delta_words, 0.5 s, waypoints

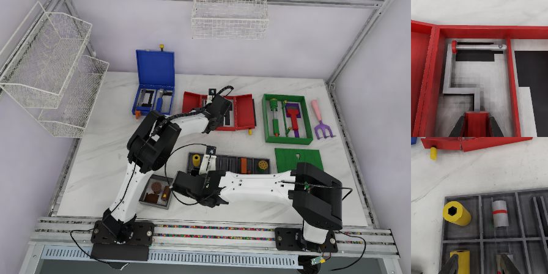R 15 775 316, -1 73 68, 99 12 -11, 40. L 44 827 601, 3 73 69, 100 -1 -3, 21. Camera 853, 2 86 51, 100 -2 0

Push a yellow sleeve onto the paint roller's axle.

R left 38 down 12 near 23 tipaway 3 ccw 2 tipright 1 open 1 L left 1 down 2 near 1 tipaway 0 close 21
